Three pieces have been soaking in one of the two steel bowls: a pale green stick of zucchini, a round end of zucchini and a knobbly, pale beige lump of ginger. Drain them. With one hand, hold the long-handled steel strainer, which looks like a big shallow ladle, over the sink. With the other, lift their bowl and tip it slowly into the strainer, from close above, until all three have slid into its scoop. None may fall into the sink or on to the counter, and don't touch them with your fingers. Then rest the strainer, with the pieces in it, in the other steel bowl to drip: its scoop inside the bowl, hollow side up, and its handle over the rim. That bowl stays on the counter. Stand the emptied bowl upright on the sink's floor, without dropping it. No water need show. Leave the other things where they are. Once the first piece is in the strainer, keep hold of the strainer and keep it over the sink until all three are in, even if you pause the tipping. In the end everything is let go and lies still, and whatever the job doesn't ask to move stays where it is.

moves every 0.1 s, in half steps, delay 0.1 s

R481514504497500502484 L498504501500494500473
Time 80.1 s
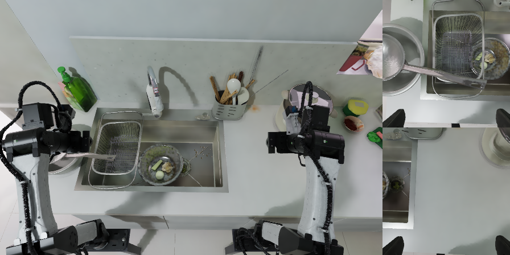C560 R585676334501588548600498502094 L409676335501588548600499500094

R463530507495502506484 L497508502500490500474
R436564515491504512491 L494516505499480498487
R424586519489508516500 L492518506500472497500
R412594525490512517500 L490524510502462499500
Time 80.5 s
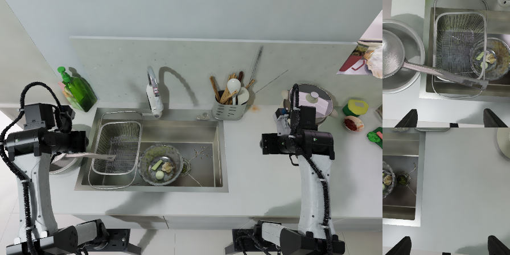C560 R575686335494591540600504506078 L408679336499589545600498506068

R405588530493516518500 L488526511503454498500
R397580539494516519500 L484532512504446499500
R391582544493518520500 L480532513506438498500
R386584547489518523500 L477532512507434500500
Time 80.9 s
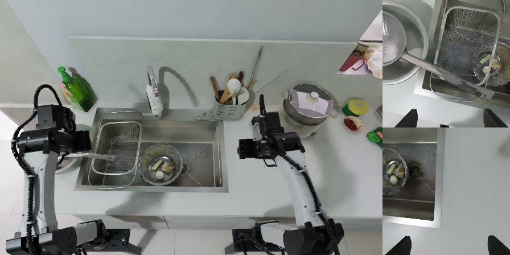C560 R557701337486594532599513504078 L407687337490591540596498527068

R380584546488518524500 L475532513507430500500
R375582546486518525500 L474532515507428500500
R371584544486518528500 L473536517506428501500
R370590539484516529500 L473540517503428500500
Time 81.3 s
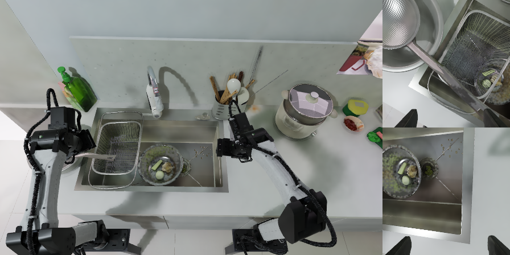C560 R538716343480595524598522498078 L404692339479591536583497556068

R372594535484516529500 L475540516500428500500
R375598533484514529500 L474538515501428502500
R377604532484514529500 L474536512501428502500
R384612528486512528500 L474534509501430502500
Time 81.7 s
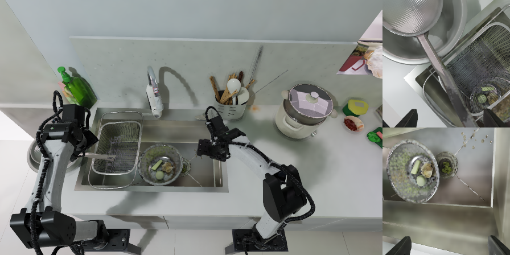C560 R519733347470594516594531490078 L401700341470592526561498580068

R390616527487512527500 L476530508501432502500
R402622525490510527500 L479526505500438503500
R412628523492510523500 L481522504501444504500
R431630518494508519500 L483520500501452504500
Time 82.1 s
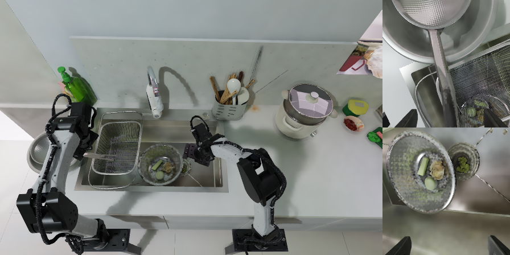C560 R505754350462592510590539483078 L399706344465592515535498594068

R445628513497506517500 L486520498499460506500
R462600509500504513500 L488520497499470506500
R473576507501502512500 L489522496498478504500
R481540504502500509500 L491514494496486505500
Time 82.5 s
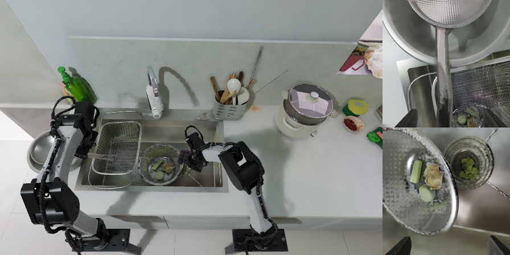C560 R500773352459591509588542479078 L398710344464593510520497598068

R486520501502500509500 L490512490495490506500
R490510497 L492512489495492506500
R494512492 L490510487493494508500
R496514488 L490508487492496506500
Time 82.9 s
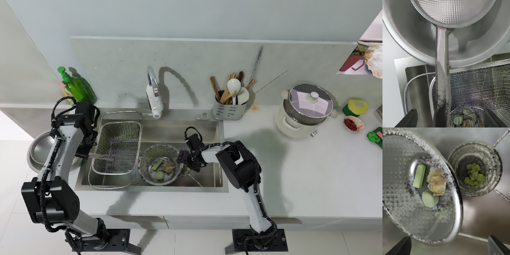C560 R498773354456589512587546481078 L398711345463592511517495598068

R499514486 L490506487492496506500
R500514487 L494506489494498505500
R502512489 L497504490495498504500
R500508493 L497502490
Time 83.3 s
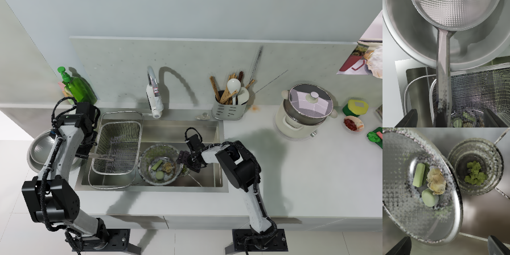C560 R498775352455589511587546480078 L397711344461592509515497599068

R498502497 L500502493
L502500493
L502500493
L502502493
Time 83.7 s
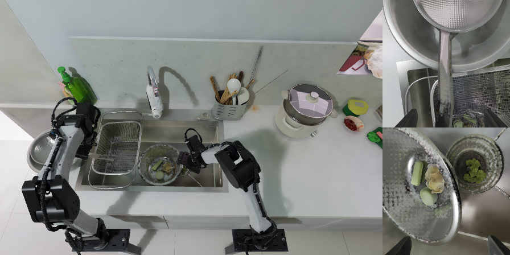C560 R498775352455589510587546480078 L396711344460591509515497599068

L502502493
L502500493
L502498496
hold
hold
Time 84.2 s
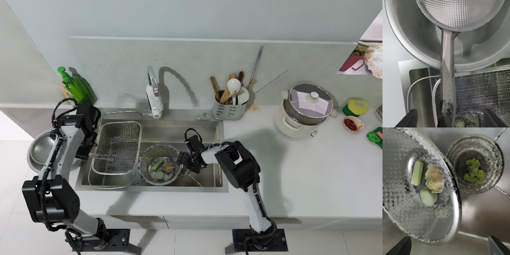C560 R498775352455589510587546480078 L397712343460591508515498599068

hold
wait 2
R497518502 L497510502
R495536504 L495524504
R486552505 L491534504500500497500
